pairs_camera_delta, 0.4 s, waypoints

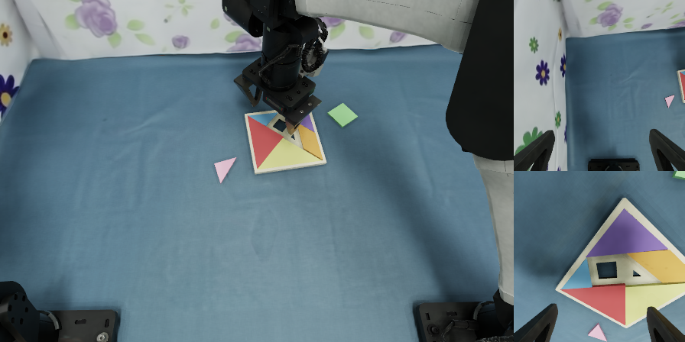R 31 -103 563, -3 47 88, 73 61 -30, 86. L -331 -161 283, -3 2 100, 100 1 3, 94. Camera 497, 3 -47 -88

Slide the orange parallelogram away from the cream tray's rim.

R: position x=+25 y=-20 z=+11 rotation rx=+1.2 ry=+1.9 rz=+4.4 grip=+1 | L: position x=+0 y=+0 z=+0
